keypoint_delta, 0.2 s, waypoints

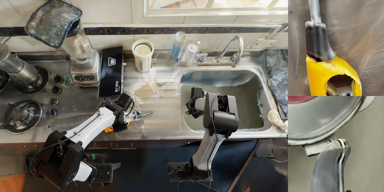R 329 959 277, 31 94 14, 46 -2 -89, 26. L -119 821 163, 0 100 -1, 29 -1 -96, 41. Camera 841, 0 93 37, 100 0 0

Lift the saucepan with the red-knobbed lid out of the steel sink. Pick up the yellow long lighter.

R498451499511499479488500525 L496459500490501541508500460
